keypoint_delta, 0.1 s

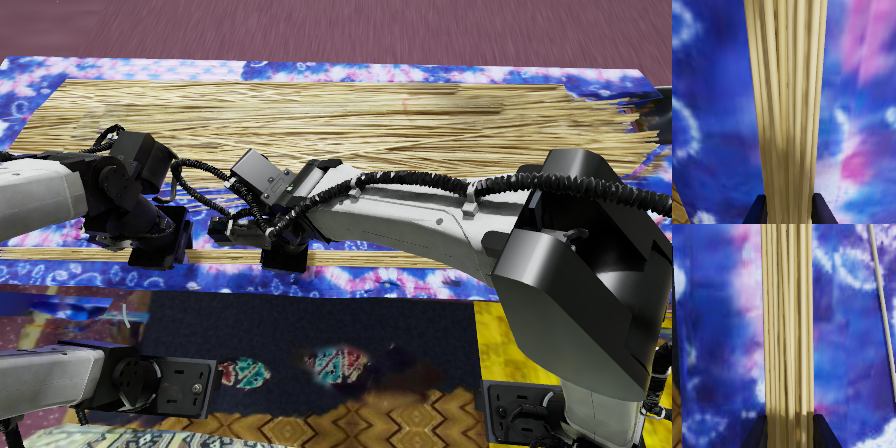R -118 527 186, -37 93 2, 5 0 100, 27. L -286 529 190, -1 100 0, 5 0 100, 25. Camera 542, -3 91 42, 100 3 0

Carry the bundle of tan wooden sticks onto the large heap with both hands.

R501502499505502527502502473 L500503500499500475501500526
